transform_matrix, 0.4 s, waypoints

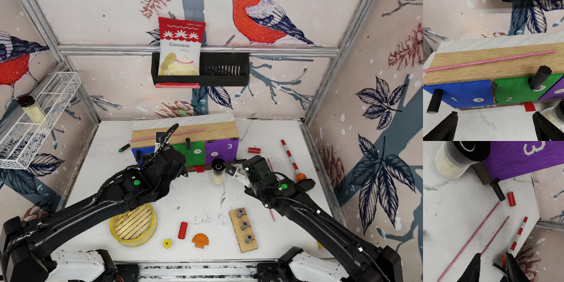R 286 -206 184, 69 -5 -72, 65 -41 64, 27. L 322 109 268, 89 7 -46, 5 -100 -5, 81. Camera -116 -31 883, 63 -2 -77, -1 -100 2
right matrix: 0.332 0.646 0.688 0.286 0.909 -0.414 -0.050 -0.206 0.253 0.641 -0.724 0.184; gripper: 0.027
left matrix: 0.462 0.051 0.886 0.322 -0.023 -0.997 0.069 0.109 0.887 -0.053 -0.459 0.268; gripper: 0.081

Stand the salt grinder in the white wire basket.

right matrix: 0.382 0.654 0.654 0.320 0.815 -0.571 0.095 -0.283 0.436 0.496 -0.751 0.180; gripper: 0.026
left matrix: 0.408 -0.022 0.913 0.315 -0.052 -0.999 -0.001 0.032 0.911 -0.047 -0.409 0.212; gripper: 0.082
